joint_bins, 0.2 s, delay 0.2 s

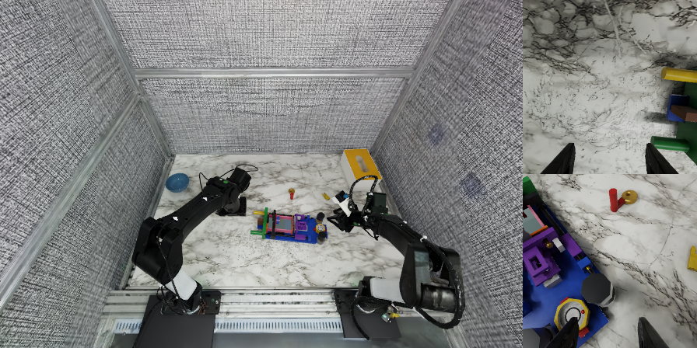R joints -9 76 35 -18 -42 -39, 299 -239 94, 48 59 -65, 70 -70 -11, 47. L joints -29 92 72 -58 -8 -28, 300 164 132, 25 1 -97, 0 -100 -1, 54. Camera -138 52 897, 64 0 -77, 0 -100 -1

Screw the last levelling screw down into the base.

157 166 187 77 171 101 130 128 128 128 128 128 128 147
